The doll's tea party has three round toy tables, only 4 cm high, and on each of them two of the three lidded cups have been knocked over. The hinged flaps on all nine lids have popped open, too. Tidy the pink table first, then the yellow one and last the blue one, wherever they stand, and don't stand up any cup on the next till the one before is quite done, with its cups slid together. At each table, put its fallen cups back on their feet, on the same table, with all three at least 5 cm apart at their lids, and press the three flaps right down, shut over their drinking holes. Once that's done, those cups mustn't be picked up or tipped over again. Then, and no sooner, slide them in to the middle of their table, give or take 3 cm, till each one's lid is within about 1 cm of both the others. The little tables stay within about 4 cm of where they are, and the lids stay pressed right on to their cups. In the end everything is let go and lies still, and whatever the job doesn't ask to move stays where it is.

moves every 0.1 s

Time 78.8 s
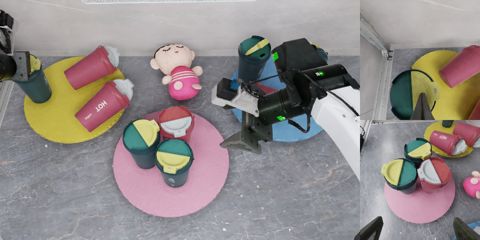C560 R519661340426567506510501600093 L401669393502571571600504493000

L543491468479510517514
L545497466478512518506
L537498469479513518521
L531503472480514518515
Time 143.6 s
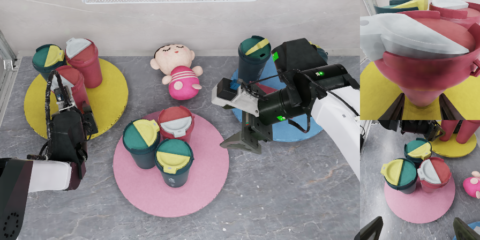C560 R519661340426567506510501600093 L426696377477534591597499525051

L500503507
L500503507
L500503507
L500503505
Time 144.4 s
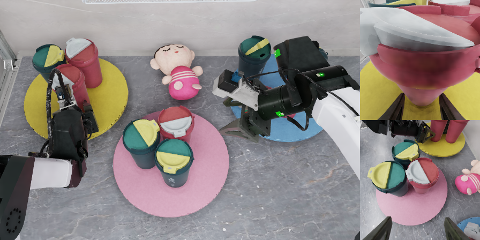C560 R520661347426566516521500598063 L426697378477536591597500525051

R511494550505530504465 L507492473495500499520
R512491551506531504477 L507482472491499497520
R513488552507532504466 L506467478490499495534
R514483553508532505478 L504466479487498494523
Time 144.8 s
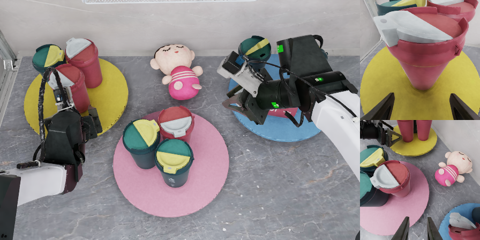C560 R523662360432564536546499589019 L428692372478543588597501524086

R514483553509533505476 L503466481484498494514
R515485552508533505487 L503467481481499494500
R512488539506525504500 L503481482484500496500
R511491537506523504500 L502480481486500496500
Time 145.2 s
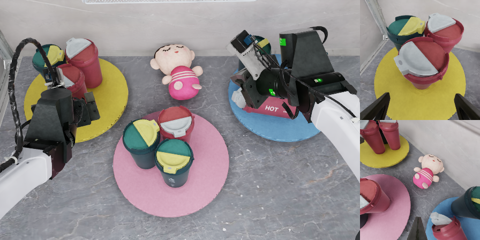C560 R527658371442560556568497574000 L428679371480553582597500524093

R511494537505522503500 L501479480486499496500
R510496537505522503500 L501472483488499496500
R509496538505522503500 L502457486492499496500
R508490538507522504500 L501454485492499496500
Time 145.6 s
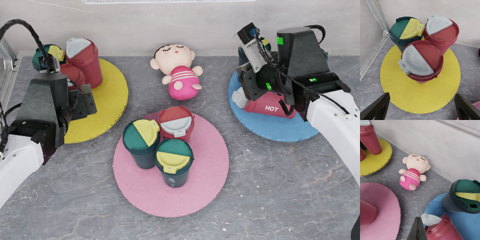C560 R531661378453560565580498560000 L429670369481562577597500524093

R506484539508522504500 L500455484491498497500
R508483544509525504500 L500470484493498497500
R510483549509528504500 L499487483494498498500
R513488551509530505500 L499502484494499498500
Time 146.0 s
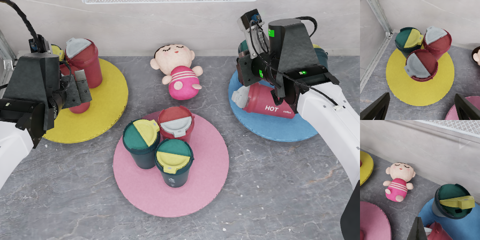C560 R533659389467556576591498542000 L429661368482566573597500524093

R515491551509532505500 L499501487497499499500
R516499549507533504500 L499496491
R515503545505532503500 L499494493
R512502533504525502500 L499494494
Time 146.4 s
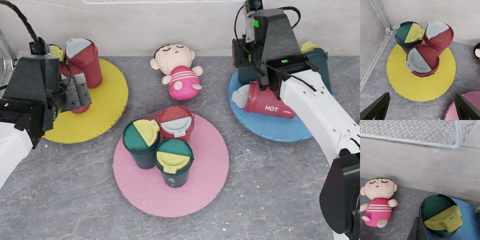C560 R536662403487553584599499516000 L429661366482567572597500524093

R511502526503521502500 L499496496
R511500522504517501500 L499500497
R509497523505515501500 L500504498
R506499519504512501500 L500504499
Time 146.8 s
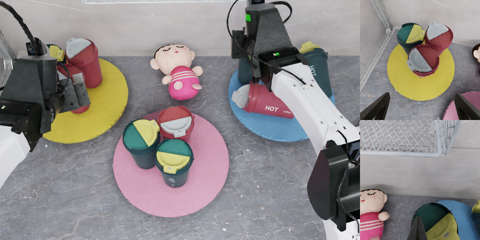C560 R539663409498552585600500502000 L429660365482567572597499525093

R506498516504510501500
R506496513504508500500
R506494511504507500500
R507492512505506500500
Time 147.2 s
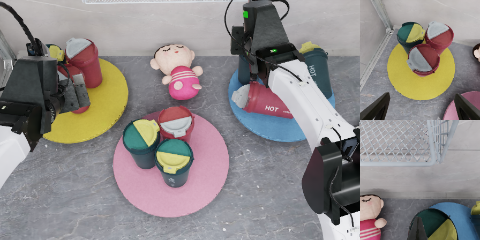C560 R540663411501551586600500498000 L429661365482567572597499525093

R508493512505506500500
R508494512505506500500
R505496510504506500500
R505497509503505500500
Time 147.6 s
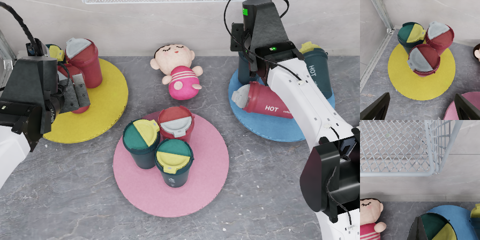C560 R540661413502550587600500497000 L429661365482567572597499525093

R505497507503505500500
R505497506503505500500
R505498506503505500500
R505498506503504500500
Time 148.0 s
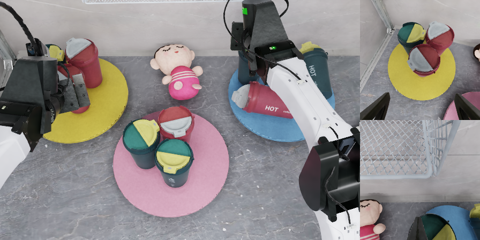C560 R541661413504550587600500496000 L429661365482567572597500525093

R503498505503503500500
R502498504503502500500
R501496503503502501500
R500496503
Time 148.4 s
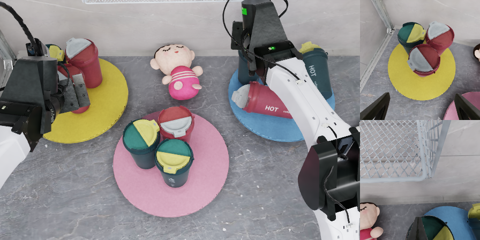C560 R541661414506548587600500493000 L429661365482567572597500525093

R499498502
hold
hold
hold
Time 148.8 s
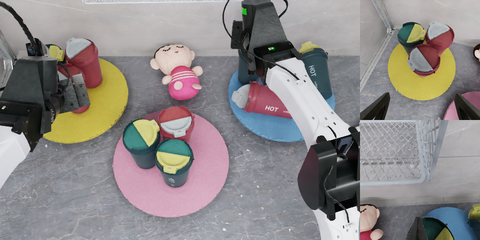C560 R542661415507547588600500492000 L429661365482567572597500525093

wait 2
R502499497
R503499495
R505500492
R505500491
R505492492
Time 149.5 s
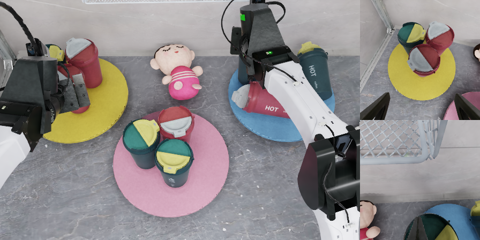C560 R542666414507550586600499492000 L429661365482567572597500525093

R503480494
R503478494
R504478494
R504478494
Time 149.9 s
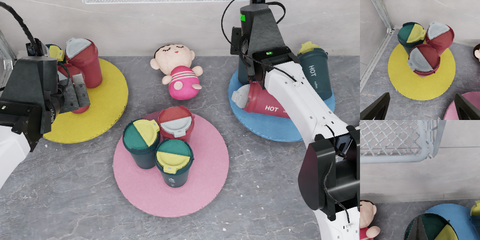C560 R542666414507549587600499492000 L429661365482567572597500525093

R503480494
R503486496
R501496498
R500506500
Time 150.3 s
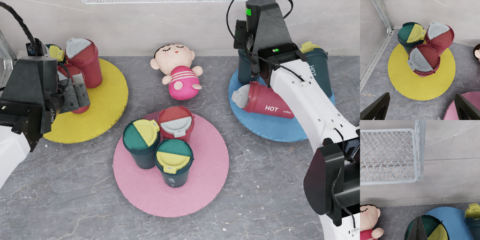C560 R543659413506546589600501492000 L429661365482567572597500525093

R499511500
R499509500
R499507501
R500506501
R499506501
R500506501
R500506501
R500506501
R500506501
R500506501
R500505501
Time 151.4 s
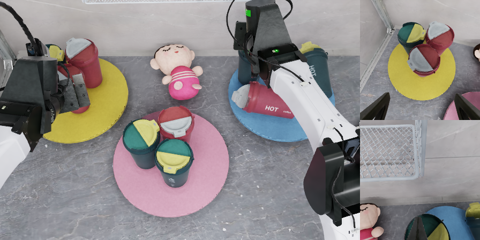C560 R543660413506546588600501493000 L429661365482567572597500525093

R500505501
R500503500
hold
R500498500
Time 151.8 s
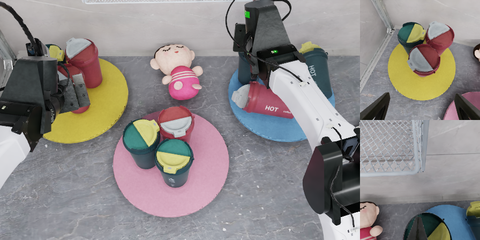C560 R543661413506548588600501493000 L429661365482567572597500525093

R500497500
R500497500
R498497502
R497497505
R497498504
R498500502
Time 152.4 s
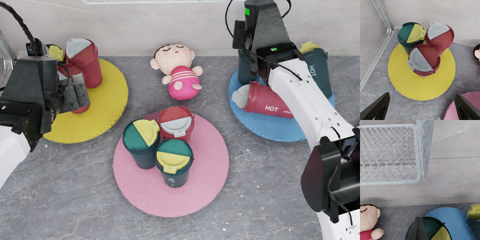C560 R542660414506547588600501493000 L429661365482567572597500525093

R499503500
R499502500
R498502500
R498501500
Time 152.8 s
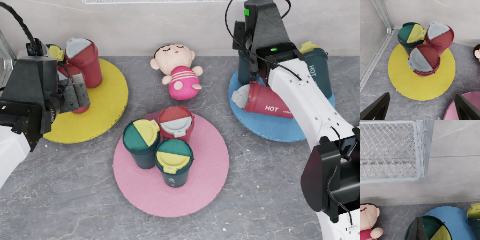C560 R542661414506547588600501493000 L429661365482567572597499525093

hold
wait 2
R504490493504499500500
R509480486508499502500
R512485480507499501500
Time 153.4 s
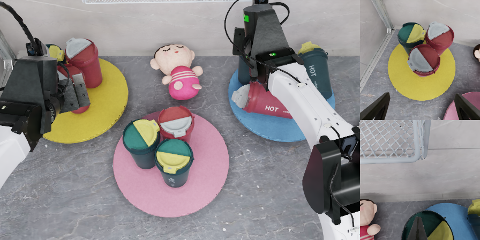C560 R543666411506549587600499493000 L429661365482567572597499525093

R514476479509498502500
R515474482510499503500
R516480483510499502500
R514490486508499502500
